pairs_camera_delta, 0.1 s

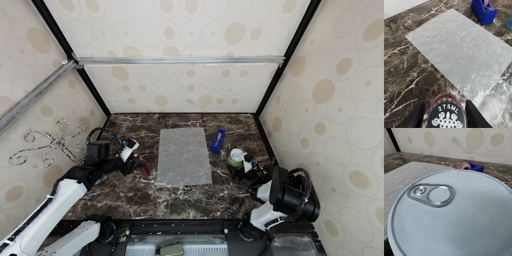R 235 187 791, -52 -46 72, 85 -34 40, 94. L -258 147 684, 51 -1 86, 75 50 -44, 52. Camera 797, 1 -64 -77

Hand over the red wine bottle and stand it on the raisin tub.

R: position x=+6 y=-16 z=-11 rotation rx=+4.3 ry=+1.8 rz=-1.6 grip=+1 | L: rotation rx=+0.0 ry=+0.1 rz=+0.1 grip=-15
